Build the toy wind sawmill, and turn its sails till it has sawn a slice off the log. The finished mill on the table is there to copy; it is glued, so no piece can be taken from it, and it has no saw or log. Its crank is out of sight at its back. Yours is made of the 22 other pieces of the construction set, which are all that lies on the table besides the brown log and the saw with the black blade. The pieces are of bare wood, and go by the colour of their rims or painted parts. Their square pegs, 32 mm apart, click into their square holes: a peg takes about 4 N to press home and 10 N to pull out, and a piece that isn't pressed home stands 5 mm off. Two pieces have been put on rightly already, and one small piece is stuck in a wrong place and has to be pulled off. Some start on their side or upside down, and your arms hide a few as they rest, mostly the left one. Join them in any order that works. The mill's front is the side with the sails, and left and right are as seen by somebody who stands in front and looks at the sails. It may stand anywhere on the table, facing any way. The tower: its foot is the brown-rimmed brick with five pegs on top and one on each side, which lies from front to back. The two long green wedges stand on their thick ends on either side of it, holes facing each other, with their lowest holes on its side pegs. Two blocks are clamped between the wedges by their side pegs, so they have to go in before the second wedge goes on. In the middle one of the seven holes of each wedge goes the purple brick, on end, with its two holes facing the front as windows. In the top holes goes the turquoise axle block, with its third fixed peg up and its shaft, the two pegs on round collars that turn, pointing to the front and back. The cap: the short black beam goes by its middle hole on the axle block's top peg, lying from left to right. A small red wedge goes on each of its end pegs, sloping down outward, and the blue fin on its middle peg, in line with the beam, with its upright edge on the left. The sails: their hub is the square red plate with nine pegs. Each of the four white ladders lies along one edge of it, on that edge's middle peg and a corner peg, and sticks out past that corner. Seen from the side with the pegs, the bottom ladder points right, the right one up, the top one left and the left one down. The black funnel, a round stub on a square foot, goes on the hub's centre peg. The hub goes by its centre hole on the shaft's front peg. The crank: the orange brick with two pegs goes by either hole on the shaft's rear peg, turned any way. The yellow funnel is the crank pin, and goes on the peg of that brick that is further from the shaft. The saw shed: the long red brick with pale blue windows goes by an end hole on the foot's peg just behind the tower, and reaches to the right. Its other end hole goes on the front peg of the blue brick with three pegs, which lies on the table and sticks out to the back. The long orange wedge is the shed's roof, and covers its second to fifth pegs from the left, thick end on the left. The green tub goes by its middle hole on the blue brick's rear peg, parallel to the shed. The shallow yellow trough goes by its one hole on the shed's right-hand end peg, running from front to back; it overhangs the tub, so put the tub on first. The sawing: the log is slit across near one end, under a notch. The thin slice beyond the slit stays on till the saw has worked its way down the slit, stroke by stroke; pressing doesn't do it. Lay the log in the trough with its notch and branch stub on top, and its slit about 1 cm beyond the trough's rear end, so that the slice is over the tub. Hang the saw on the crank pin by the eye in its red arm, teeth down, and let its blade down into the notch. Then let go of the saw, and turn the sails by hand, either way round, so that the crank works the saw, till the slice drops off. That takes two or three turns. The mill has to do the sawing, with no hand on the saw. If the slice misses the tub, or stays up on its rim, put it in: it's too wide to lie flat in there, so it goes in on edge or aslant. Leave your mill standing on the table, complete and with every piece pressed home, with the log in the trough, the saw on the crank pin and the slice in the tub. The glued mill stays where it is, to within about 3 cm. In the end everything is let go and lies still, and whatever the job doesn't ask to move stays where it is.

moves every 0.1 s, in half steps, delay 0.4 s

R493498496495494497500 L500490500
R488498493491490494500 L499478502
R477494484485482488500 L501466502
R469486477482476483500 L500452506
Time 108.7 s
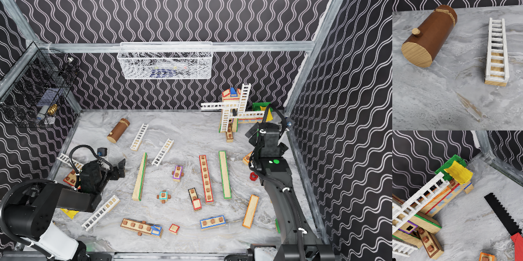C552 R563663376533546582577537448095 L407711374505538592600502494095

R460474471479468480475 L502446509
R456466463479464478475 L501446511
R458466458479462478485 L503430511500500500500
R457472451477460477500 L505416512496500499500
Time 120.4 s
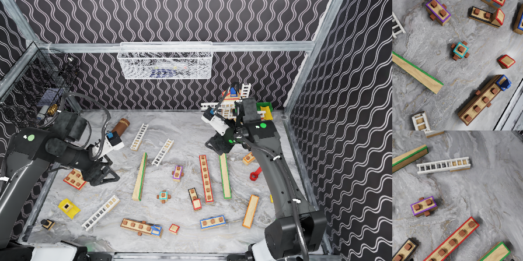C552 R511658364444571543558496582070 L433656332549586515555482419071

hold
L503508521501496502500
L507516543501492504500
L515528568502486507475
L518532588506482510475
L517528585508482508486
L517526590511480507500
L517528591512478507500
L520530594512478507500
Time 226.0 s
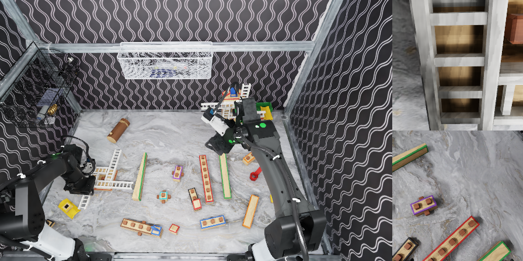C552 R511659364444571543558496582070 L387719339499600500600501493031

L504504499
L504502499
hold
hold
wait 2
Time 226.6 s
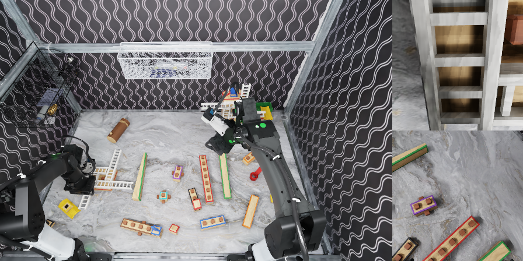C552 R511659364444571543558496582070 L387719339499600500600501494031

hold
L502502501500498500515
L502502501500498500515
L502502501500498500514
L497494503
L497492505
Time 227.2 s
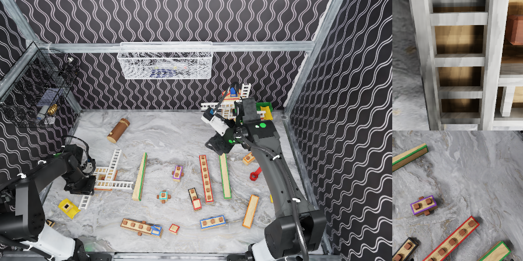C552 R511659364444571543558496582070 L387719339498600500600502494031

L497492505
L497486503
L498480501500500500500
L497468503
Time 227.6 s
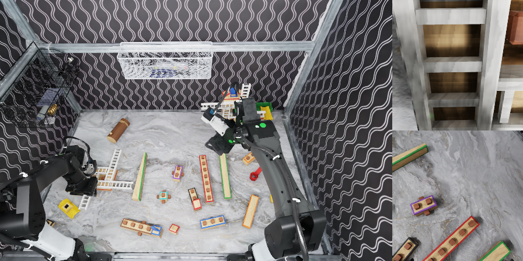C552 R511659364444571543558496582070 L388720339499600498600501495045

L497458503
L497446503
L498440499
L499438502
L499440502504502501500
L501456498
L500470494
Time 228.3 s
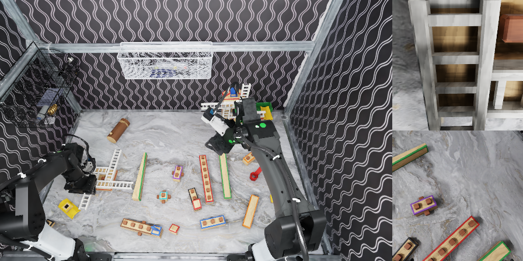C552 R511659364444571543558496582070 L388716340499600498600501495045

L499480496
L499484498
L498484501
L498484501
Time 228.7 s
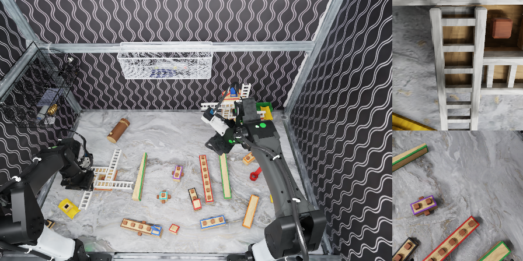C552 R511659364444571543558496582070 L387710341498600500600502495045

L499484504
L499488504
L499494502
hold
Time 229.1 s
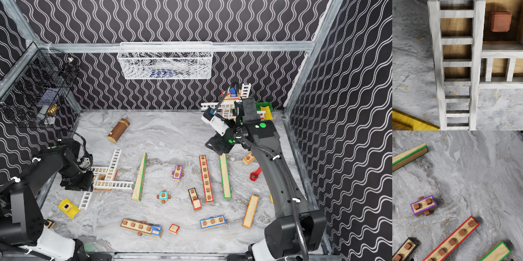C552 R511659364444571543558496582070 L388710340499600499600501495045

hold
hold
hold
L501486504
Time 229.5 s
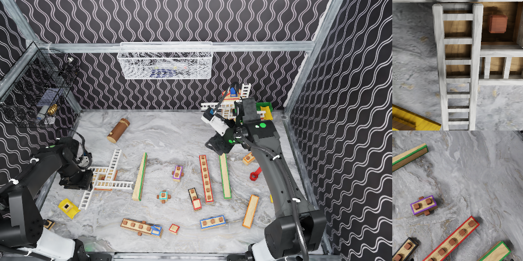C552 R511659364444571543558496582070 L388708340498600500600502495045

L503470511498500499500
L517466538496500499460
L528472557490498499460
L531496546486498498476
L528516541478496498500
L520524532475494500500
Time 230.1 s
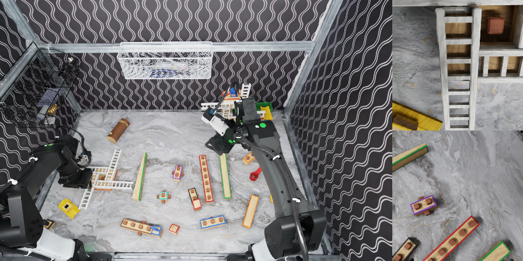C552 R511659364444571543558496582070 L387704342498600502600502494035

L517520538479494501500
L500526516481494501500
L482528491481494503500
L472526480481494503500
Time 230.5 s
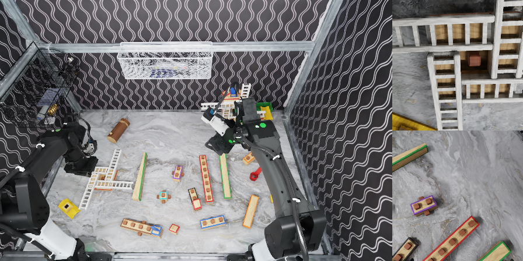C552 R511659364444571543558496582070 L392701352499600499600501492000

L469526483483494502500
L473524486487496503500
L480526489489500501500
L486530490489500501500
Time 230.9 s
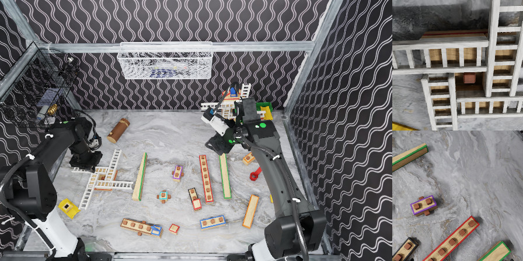C552 R511659364444571543558496582070 L393703356499600493600500492000

L488534491489500501500
L486540490489500501500
L488540491489500501500
L490538489491500502500
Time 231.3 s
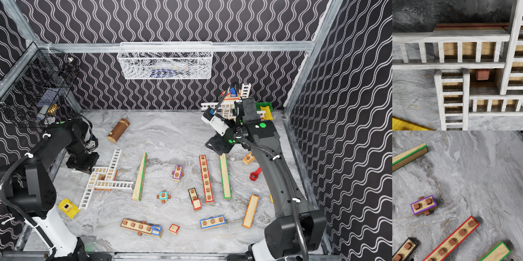C552 R511659364444571543558496582070 L390704355499599490600500494000

L492534490491500502500
L492530490491498502500
L492528490491498502500
L492526490491498502500
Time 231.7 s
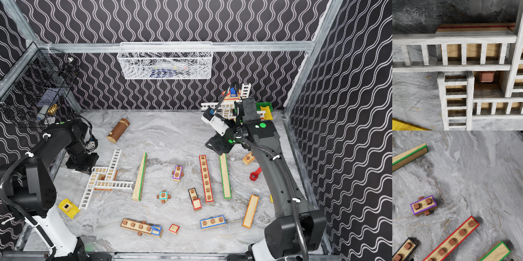C552 R511659364444571543558496582070 L389705355499599489600500494000

L492526490491498502500
L494524490491498502500
L496516493
L499506498
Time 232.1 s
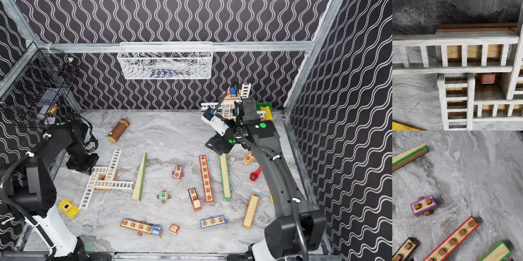C552 R511659364444571543558496582070 L389706355499599489600500493000

hold
hold
hold
L501506502
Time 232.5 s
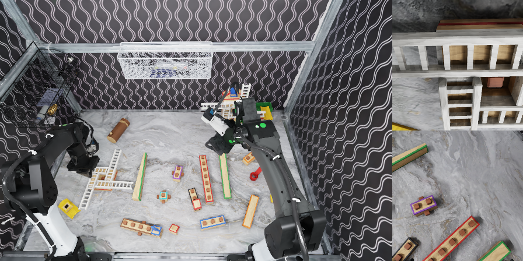C552 R511659364444571543558496582070 L388709354498599485600501494000

L503514503502502501500
L503522503
L506526502
L505524503
L505522505
L503520505
L503518505
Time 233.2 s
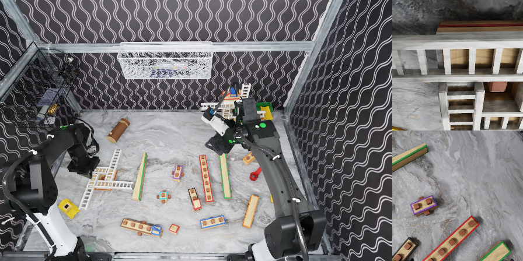C552 R511659364444571543558496582070 L388711354498599485600501494000

L503516503
L504516501
L504516499
L504520499498502499500
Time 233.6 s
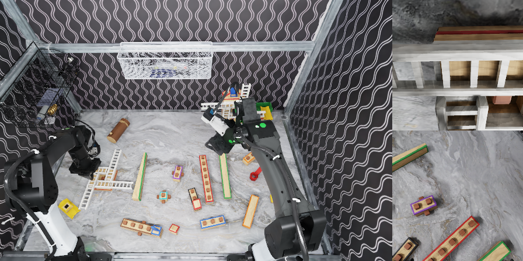C552 R511659364444571543558496582070 L388714354498599485600501494000

L506518500
L507516498
L507516498
L507516498
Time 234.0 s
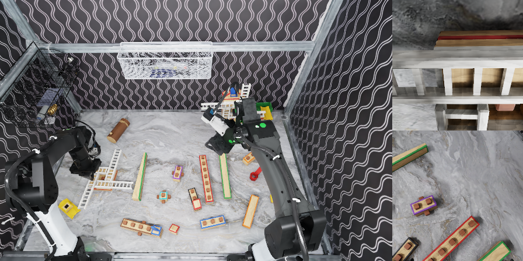C552 R511659364444571543558496582070 L387715354497599486600502494000

L507516498
L505516497
L505516495
L503516495
L503514495
L503516495
L503516495
L503516495
L503514495
L504518493
L504522493
L504526493494500498500
L504528493494500498500
L504530493492500498500
L502530492492500498500
L502528492494500498500
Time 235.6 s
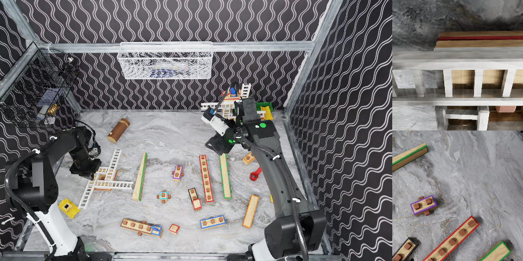C552 R511659364444571543558496582070 L387716354497599486600502494000

L502528492494500498500
L504528493494502498500
L504528493494502498500
L504528493494500498500
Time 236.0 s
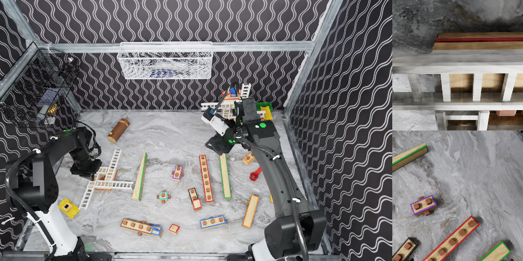C552 R511659364444571543558496582070 L387716354498599486600501494000

L502528492494500498500
L502528492494500498500
L502528492494500498500
L504528493494500498500
L504528493494502498500
L504528493494502498500
L502528492494500498500
L502528492494500498500
L502520494
L503512497498500499500
L501504498
L500498500
L500490500
L501482502
L501466504
L501450504
L501434504
L501424502
L501438498
L502452494
L502462492
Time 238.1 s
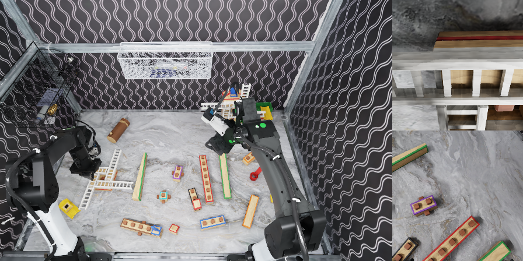C552 R511659364444571543558496582070 L387714355498599485600501494000

L501464496
L500466500506502502500
L501468502508502500500
L501474504508500500500
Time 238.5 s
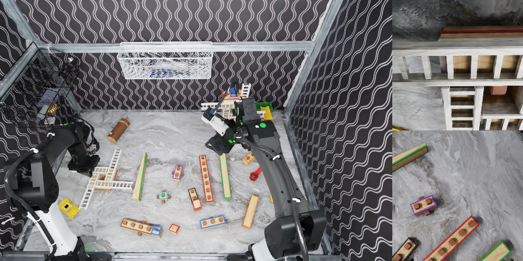C552 R511659364444571543558496582070 L387710355498599484600501494000

L501482504
L501494504
hold
L500504500
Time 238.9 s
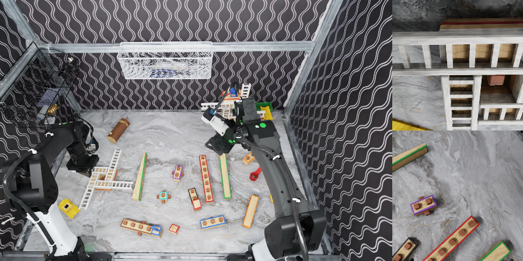C552 R511659364444571543558496582070 L387707354498599484600501494000

L500504500
L500504500
L500504500
L500504500
L500504500
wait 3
L504486493498502499500
L507468483498504501500
L509460457496512501533
L510454432495518503533
L507460429497518503523
L488472420493520504500
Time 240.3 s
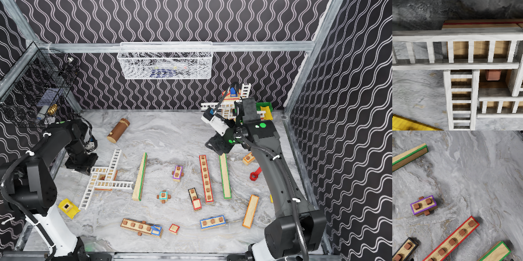C552 R511659364444571543558496582070 L387705355498599487600501493000

L469484421490520506500
L461492429488520505500
L449490428490520506500
L445490427490522506500
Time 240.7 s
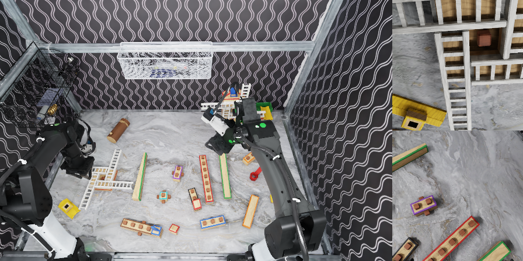C552 R511659364444571543558496582070 L389699347498599487599501487033

L449492428490520506500
L447492426490522506500
L448494424489524503500
L443498419489524503500
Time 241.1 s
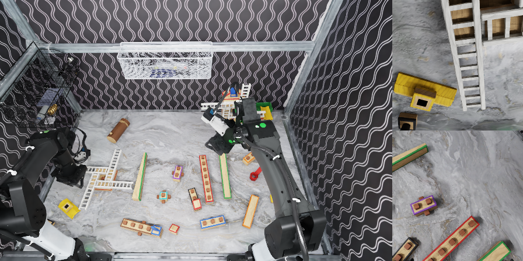C552 R511659364444571543558496582070 L383698337496599484598501480033

L458498439489522503500
L452502446489520503500
L443506450489520501500
L434510443489518501500
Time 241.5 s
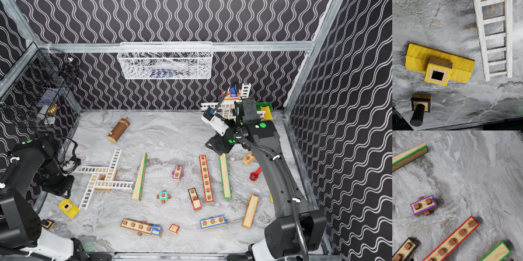C552 R511659364444571543558496582070 L375697327493598482596502473033

L451506460493516502500
L456510480497516503500
L457514491499512504500
L455520492497508503500
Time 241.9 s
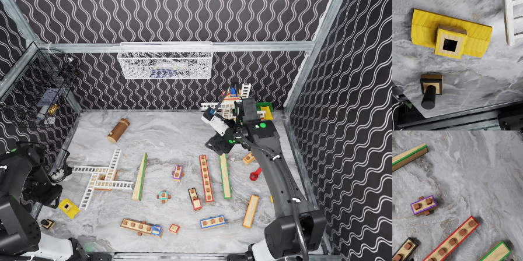C552 R511659364444571543558496582070 L366697318493597479594500467033

L458522493495506503500
L470522496496506501500
L481524495496504501500
L489524493
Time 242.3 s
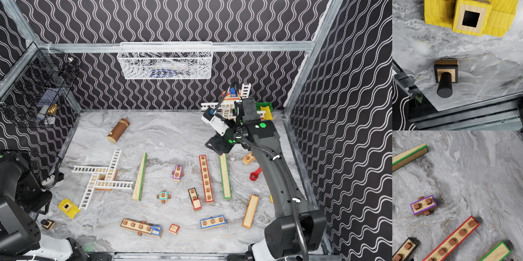C552 R511659364444571543558496582070 L360698315491597479593500463033

L494526490
L494526490
L494526492
L494526492
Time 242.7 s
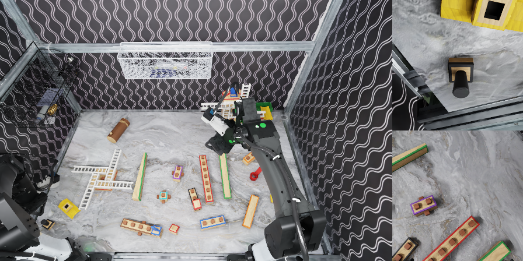C552 R511659364444571543558496582070 L355700314490597480592502461033

L495522495
L495516495
L495512495
L498510493
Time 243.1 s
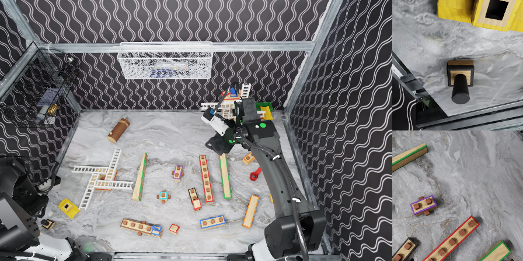C552 R511659364444571543558496582070 L355703313490597479592501461033

L498510493
L498510491
L498510493
L499506496
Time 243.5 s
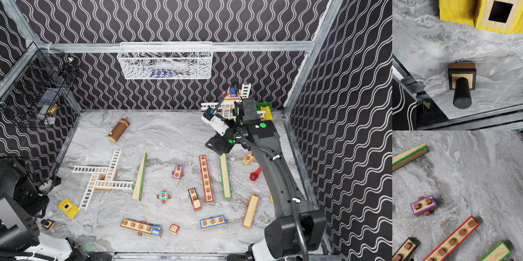C552 R511659364444571543558496582070 L354704313489597480592502461033

hold
hold
hold
L499506498
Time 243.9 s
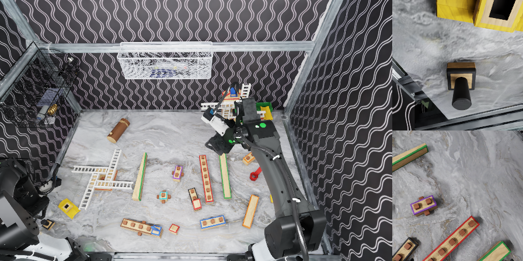C552 R511659364444571543558496582070 L354705312490597478592501461033

L499512498
L497518495
L495520497
L493520496
L493520496
L495520497
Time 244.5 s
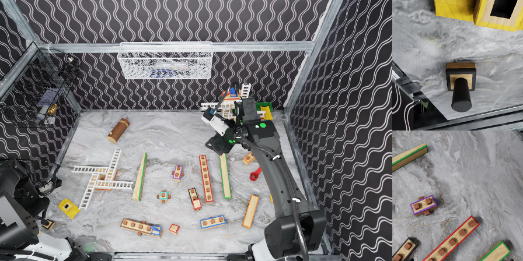C552 R511659364444571543558496582070 L354706312490597477592501461033

L495522497
L495520497
L495520497
L494518498
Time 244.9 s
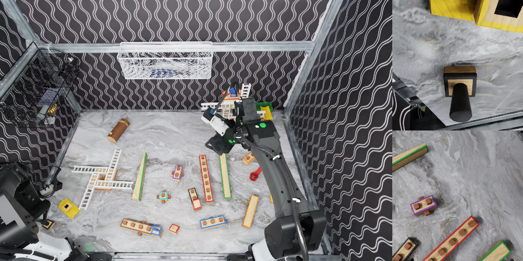C552 R511659364444571543558496582070 L354710311490597477592500461033

L496518499
L496514501
L496514499
L496514499
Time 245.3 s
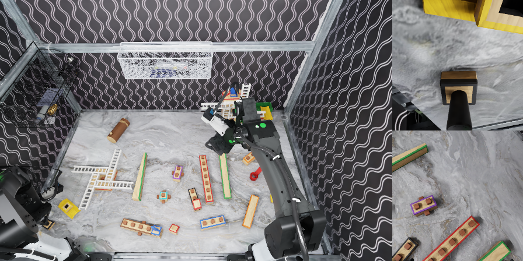C552 R511659364444571543558496582070 L353713309490597477592500461033

L497514497
L498512499
L498510499
L498506501
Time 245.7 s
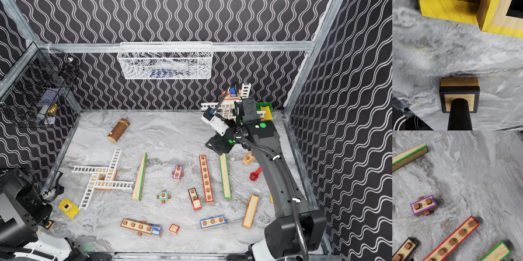C552 R511659364444571543558496582070 L353715309490597477592501461033

hold
hold
hold
hold
